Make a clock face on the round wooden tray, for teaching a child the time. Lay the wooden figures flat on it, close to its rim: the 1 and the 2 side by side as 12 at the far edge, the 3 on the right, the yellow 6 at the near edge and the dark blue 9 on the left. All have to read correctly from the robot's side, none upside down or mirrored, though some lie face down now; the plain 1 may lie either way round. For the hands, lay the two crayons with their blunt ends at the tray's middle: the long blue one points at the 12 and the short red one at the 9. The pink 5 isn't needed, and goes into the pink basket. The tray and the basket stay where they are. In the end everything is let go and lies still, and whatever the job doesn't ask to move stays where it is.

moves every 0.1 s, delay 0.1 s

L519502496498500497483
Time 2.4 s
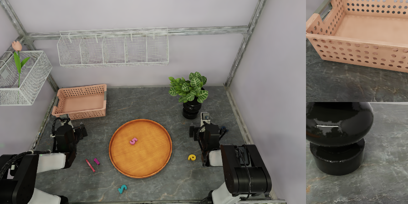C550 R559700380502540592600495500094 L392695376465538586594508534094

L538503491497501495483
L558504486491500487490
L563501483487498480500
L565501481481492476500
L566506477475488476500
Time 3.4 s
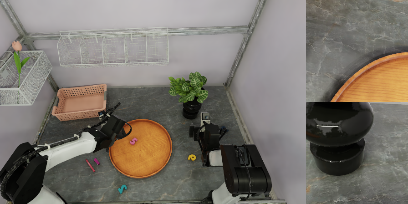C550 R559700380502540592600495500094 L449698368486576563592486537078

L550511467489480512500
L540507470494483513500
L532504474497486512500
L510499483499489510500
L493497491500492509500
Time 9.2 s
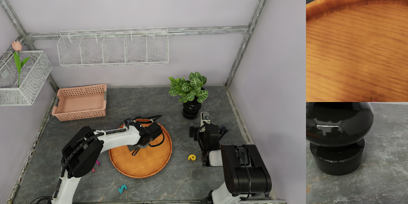C550 R559700380502540592600495500094 L468713366465581547585506553040

L453429534485517493500
L449449544484525492500
L451466547485530491500
L456478547490535491500
L461478550495537490500
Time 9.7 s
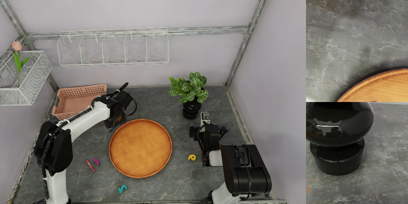C550 R559700380502540592600495500094 L443695382478591535591507540040

L462479554502537490500
L461482557507536491500
L459491558511536493500
L457495558513535494500
L458500560518535496500
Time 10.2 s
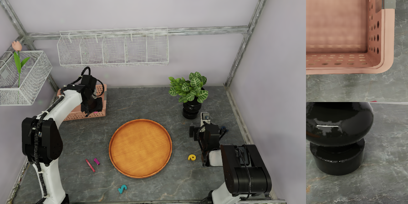C550 R559701380502540592600495500094 L419693400499594535600498509040

L459502561522535498500
L471510560523531500500
L481515561522527501500
L498518558519521501500
L511518554517516500500
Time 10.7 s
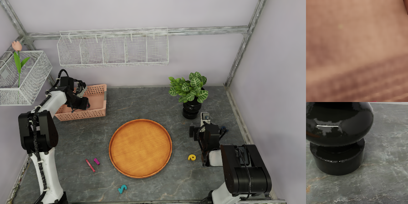C550 R559701380502540592600495500094 L398705417513589545598496479040

L517513547514511499500
L518509542512507499500
L517504536510505498500
L516500531509504498500
L513496527509503498500
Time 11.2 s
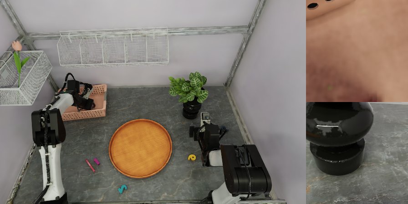C550 R559701380502540592600495500094 L400718428516586549595499470040

L512498523507502498500
L512498518506502498500
L511498514505502498500
L510498510504502498500
L510498509504502498500
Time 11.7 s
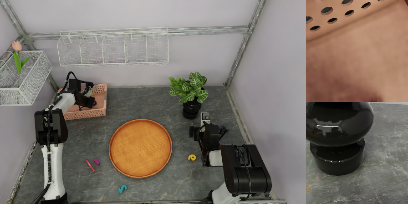C550 R559701380502540592600495500094 L401718433516584552595500469040

L510498509504502498500
L510498509504502498500
L509498508503502498500
L507498505
L505498503
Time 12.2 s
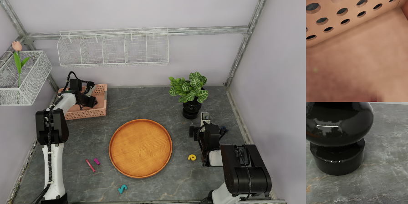C550 R559701380502540592600495500094 L403718435518582554595501468040

L502498500
hold
hold
hold
hold
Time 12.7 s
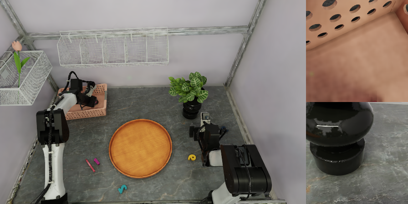C550 R559701380502540592600495500094 L404718435519582554594500467040

hold
hold
R500500500500500500460 L499499500500499500524
R500500500500500500460 L499499500500499500524
R500500500500500500460 L499499500500500500515
R500500500500500500477
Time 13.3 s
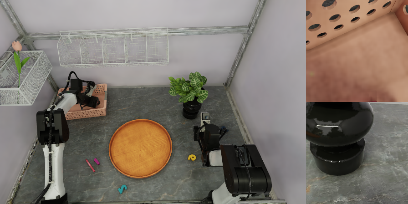C550 R559701380502540592600495500050 L404718435519582554595499468063

R500500500500500500486
hold
hold
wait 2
R482500495499499500500 L499483500
R464501490499498501500 L499468499
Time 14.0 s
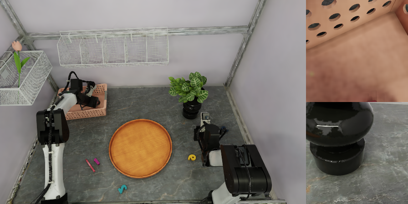C550 R559701380502540592600495500032 L404718435519582554595499468063

R441502490495495502500 L495447488500498501500
R432501492492494504500 L491432476501496501500
R430501497488492505500 L486425455501491501500
R429499503485491505500 L481421442502486501500
R429502500482490503500 L476435430502481502500
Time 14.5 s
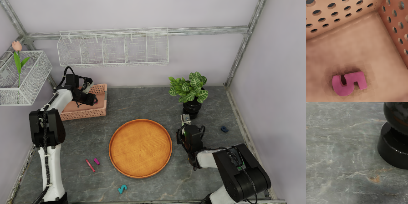C550 R532701377486547587599498517032 L404703426519584551595497470063

R427509494479489501500 L473452426502478502500
R427517483477488498500 L474473421502477502500
R429519477477488496500 L474481423502477502500
R430517471478488494500 L474484424504477502500
R431514467480488493500 L474482426505476503500
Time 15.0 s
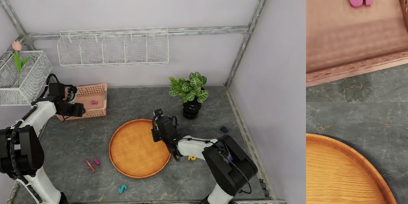C550 R499700375468563571593505537032 L397690393506586551600497492063

R433512461481488491500 L474484424506476503500
R435511457482488490500 L475485423505476503500
R439510452483488488500 L475489423504478503500
R443510448484488487500 L477492422502480503500
R448510443486488485500 L480497427500485502500
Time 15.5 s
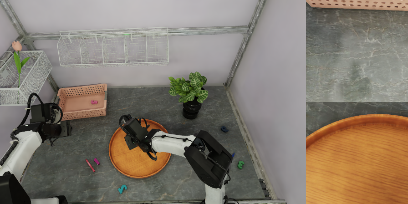C550 R467701361461577551583506555032 L390685361492583555598498518063

R451510440487488484500 L483501431499490502500
R454510442490490484500 L489505454498494501500
R455509446492492485500 L496508473497498501500
R460509458495497487500 L501508489496501500500
R465509468497500489500 L501508494497501501500
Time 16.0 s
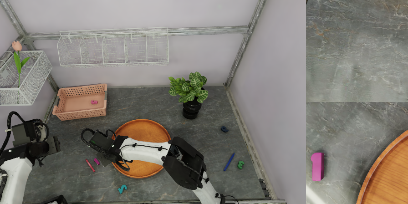C550 R441701338463586534572504570032 L385682342483582554595499531063

R484509483498503491500 L501506495
R501508494499504492500 L500504496
R511507500500504493500 L500503496
R509505503500503495500 L499501497
R506503504501503496500
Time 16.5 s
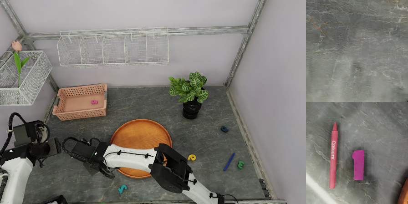C550 R433703330468589531571501571032 L385684341484584552595499530063

R505503504501502497500
R503502504501502498500
R502503503
R501503502
hold
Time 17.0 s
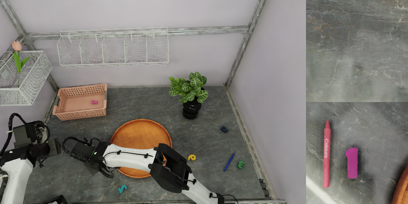C550 R434703331471590532572499569032 L385684341483583553595500530063

hold
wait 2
R492509505
R485520510
R482527513
R483531512
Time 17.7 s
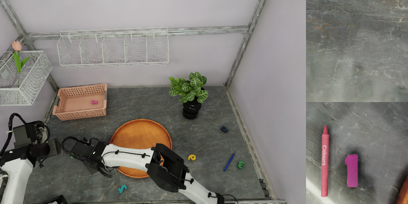C550 R432707333471590532573498568032 L385684341483583553595500530063

R486524509
R486516507501498503500
R486510506501497503500
R487508506501497503500
R489506504500498503500
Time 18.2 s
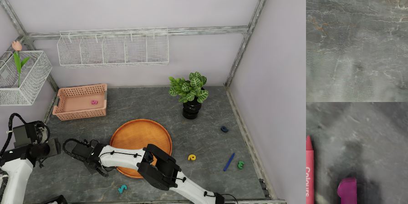C550 R429717337473591532574497568032 L385684341483583553595500530063

R493503501500498502500
R495501499500498502500
R494499499500498502500
R494499498500497502500
R495499498500497502500
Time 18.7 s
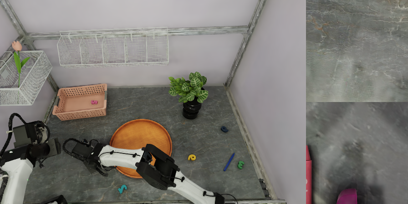C550 R428718338473590533574498568032 L385684341483583553595500530064

R495500498
R497500498
R499501498
R500501498
R501502498
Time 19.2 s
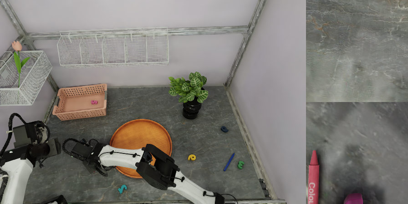C550 R426718338470590533572499569032 L385684341483583553595500530064

R502502499
R502502499
R502502499
R502501499
hold
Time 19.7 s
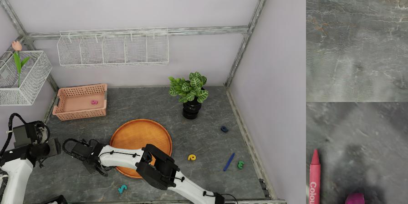C550 R427718338470590532572499569032 L385684341483583553595500530064

hold
hold
hold
hold
R501499501500501500476
R501499500500501500476
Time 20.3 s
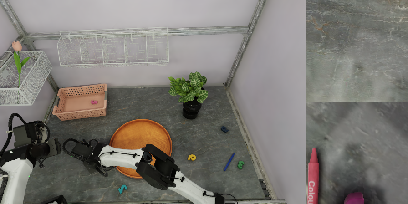C550 R427718338470590532572499569026 L385684341483583553595500530064

R501499500500501500488
hold
hold
hold
R501499501500500500504
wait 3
R500482499500500500507
R500465500
R510445509500503500500
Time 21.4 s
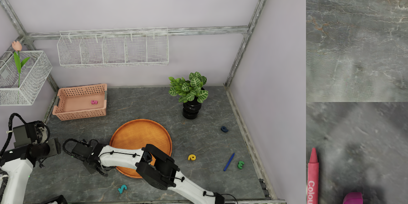C550 R427718337471590532572498569012 L385684341483583553595500530064

R516427521501506502500
R535434539501514502500
R550444554501521502500
R561464563501527501500
R565481564501530500500
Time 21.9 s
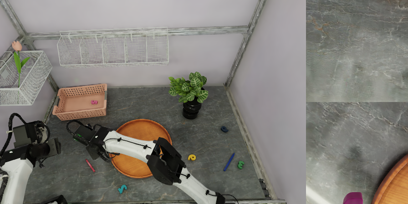C550 R437700349475590535581500559012 L385684341483583553595500530064

R564494561500530499500
R561497558501529500500
R556497555502528501500
R552498553503527501500
R544503547504522502500
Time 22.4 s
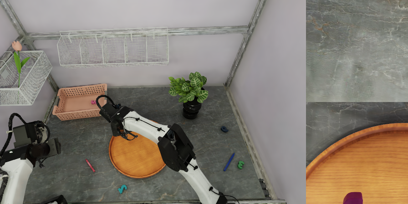C550 R462701374492591540597498523012 L385684341483583553595500530064

R538511541504518501500
R525522530503512500500
R514529522503507500500
R502531513503503501500
R498534508
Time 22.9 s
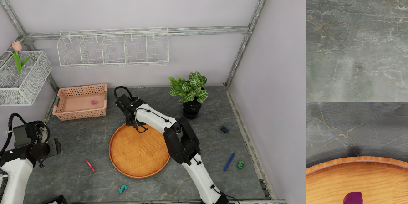C550 R477706387500591542600499503012 L385684341483583553595500530064

R497529507
R495522508
R495514507
R496509507
R498508505
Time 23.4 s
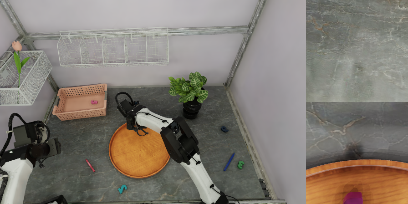C550 R476714388499590543600499503012 L385684341483583553595500530064

R498507505
R499508504
R499507504
R499506503
R499503503
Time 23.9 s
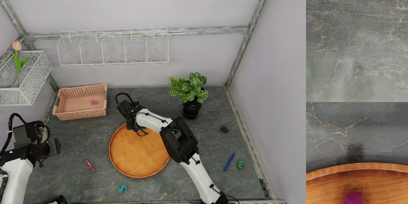C550 R476716388499590543600499503012 L385684341483583553595500530064

R499499503
R499496503
R499496502
R499496502
R499497502
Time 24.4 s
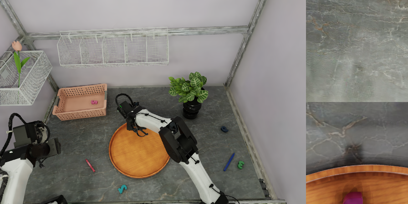C550 R476717388500590543600499502012 L385684341483583553595500530064

R499497501
hold
hold
hold
R500499500500500500523 L500500500500500500490
R500499500500500500523 L500500500500500500490
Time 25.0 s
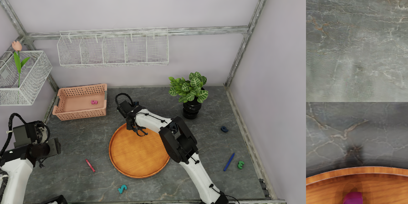C550 R476716389500590544600499502016 L385684341483583553595500530062

R500499500500500500514 L500500500500500500494
hold
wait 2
R500485500 L517506496498507500500
R500471500 L534512491496514501500
R504454494500495501500 L548518489491531502500
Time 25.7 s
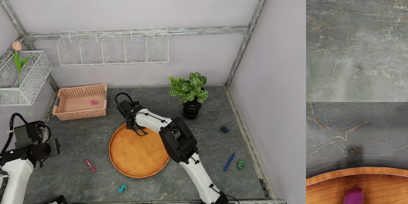C550 R475714389500590544600499502034 L387685341485583553597501526054

R509445486499489502500 L551521487486544504500
R516452475501471506500 L548522487485554505500
R517459469504455511500 L550522486485561504500
R515472469512444513500 L553518484487566502500
R502476478521437516500 L554514482489568500500
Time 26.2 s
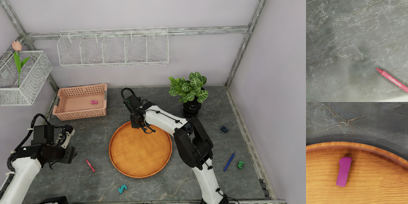C550 R483701382486590542597504525034 L406693338508591541595505469054

R490478482531435517500 L554507481494569497500
R485475482539434517500 L553506479495569495500
R485471482547436516500 L553507474496569492500
R486466482553438516500 L552506471496569490500
R488463483558442514500 L550504468497569486500
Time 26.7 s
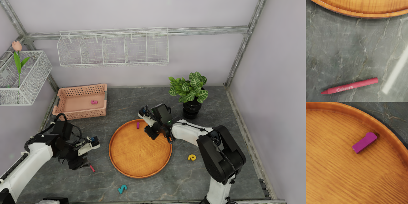C550 R490702373445573540558499581034 L425699332533594512540498408054

R490462481562445513500 L549502466496568483500
R491462478566448512500 L549502462496566480500
R494463475568451511500 L549502458495565477500
R497464473570455510500 L550502458495551479500
R499470471571458508500 L550502461495538482500
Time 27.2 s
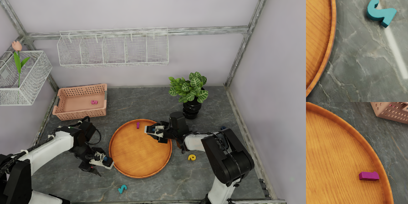C550 R492696369416540536511446584034 L443705321542587475457495410054

R501477467571461506500 L535497473496521487500
R504480465572463506500 L520495485495509491500
R509480458568467505500 L507495492494501495500
R515481451564471505500 L503496493493500496500
R511484457546478504500 L502496492493500497500
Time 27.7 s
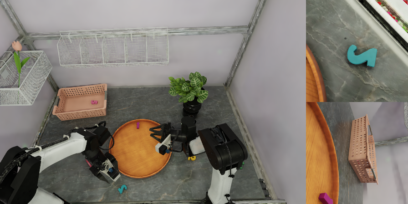C550 R495691362403512521492403522034 L454705315543583465435502424054

R505489468530484503500 L502496491493500498500
R500493479517489502500 L501496492493499499500
R500498483508492501500 L500496494495499499500
R500502485504494501500 L500497496497499500500
R500503486501494500500 L500498499
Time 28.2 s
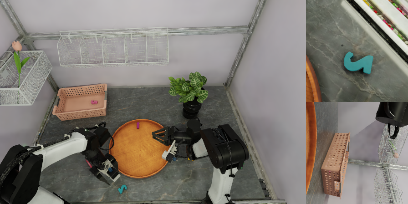C550 R497687356401504512495401489034 L454705313545580461435499424054

R500504489500496500500
R501502493
R501501497
hold
hold
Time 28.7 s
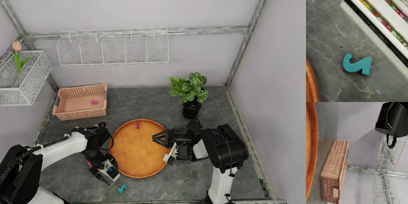C550 R497688353400504507495401488034 L454704313545580460435499424054

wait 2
L507508495500500500505
L514516489500499500505
L517523485
L517527483500497500500
L517524489500496499500
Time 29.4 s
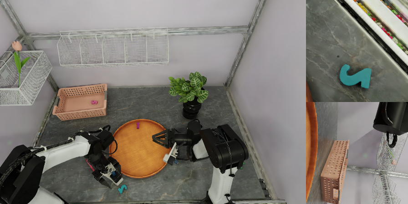C550 R497688353400504507495401488034 L457708309544580460434498425059

L517522492501496499500
L515519495501496498500
L512518495500497498500
L509516496
L508515496
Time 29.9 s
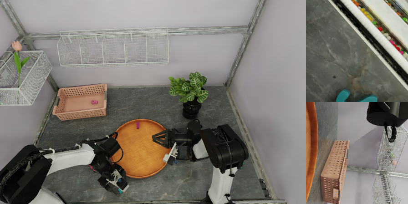C550 R497688353400504507495401488034 L462715306545581461436498423059

L506511496
L503507497
L502505497
L500504496
L500504496
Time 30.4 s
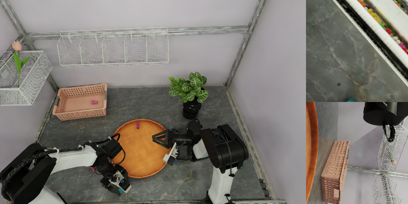C550 R497688353400504507495401489034 L464717306546581462437500422059

L499505495
L499504496
L500503497
hold
hold
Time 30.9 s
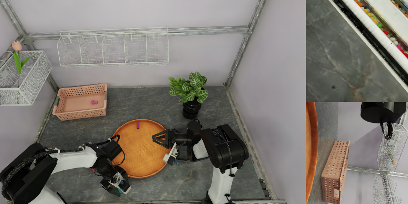C550 R497688353400504507495401489034 L464718305546580462437499422059

hold
hold
hold
L499500500500500501475
L499500500500500501475
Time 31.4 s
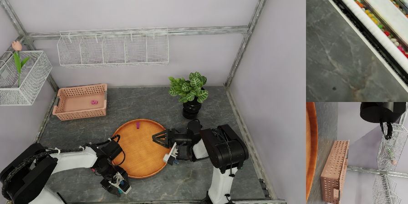C550 R497688353400504507495401489034 L464718305546580462437499422053

L499500500500500501486
hold
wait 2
L499500500500500501507
hold
hold
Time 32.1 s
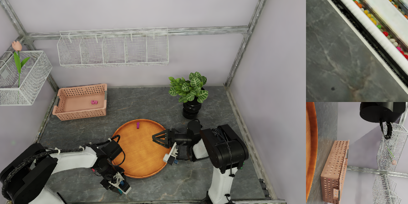C550 R497688353400504507495401489034 L464718304546580461437499422037

hold
L498482503
L496465505
L503455519493485505500
L509453531485471509500
L511466532475456515500
L510478526466448518500
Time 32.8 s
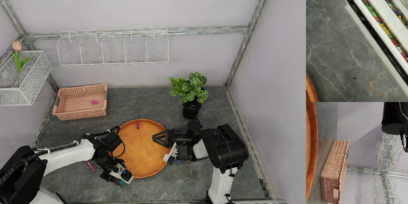C550 R497688353400504507495401489034 L466706311548580463450491414037

L510486520461444520500
L512486523459442519500
L515484527459441519500
L515484529459440518500
L515485530458441518500
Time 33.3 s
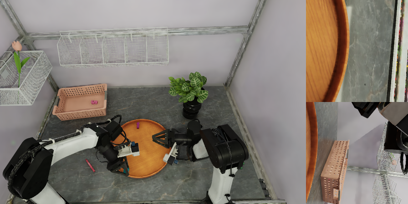C550 R497688353400504507495401489034 L470702320553576463519447418037

L514485530457442517500
L514485531456442517500
L514486531455443517500
L513486531454444516500
L513486532453444516500
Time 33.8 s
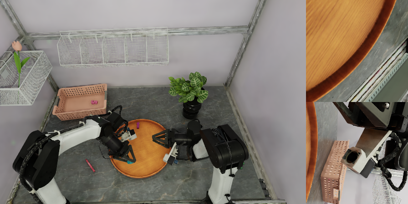C550 R497688353400504507495401489034 L474698331561571465572432486037

L511487532452445516500
L511487533451446515500
L510487534450447515500
L509487534449447515500
L511485540454454513500
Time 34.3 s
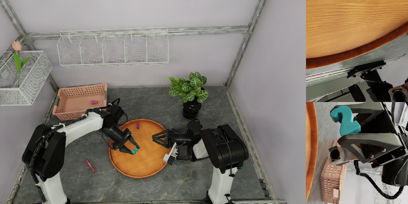C550 R497688353400504507495401489034 L478695342568566468565464567037

L513484544459460510500
L510488533472473506500
L504493517482484504500
L499496504490491502500
L499496503495495500500
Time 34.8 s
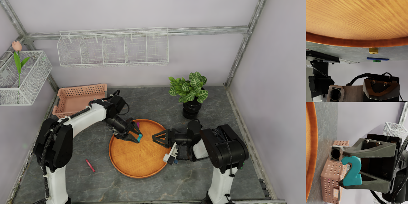C550 R497688353400504507495401489034 L481692353573562471536502593037

L500497504498497499500
L500497504
L500497504
L500498504
L500498503
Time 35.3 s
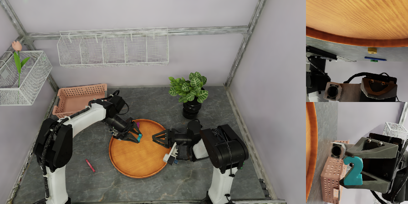C550 R497688353400504507495401489034 L481692354574561471532506594037

L501498503
L501499502
hold
hold
hold
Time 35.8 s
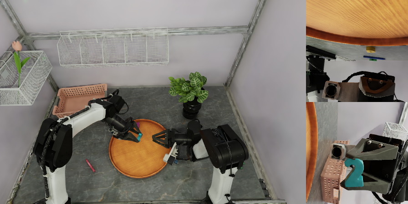C550 R497688353400504507495401489034 L481691354574561472532505595037

hold
R487501498499500500517
R475503497498500500517
R467503497498500501509
R468504500
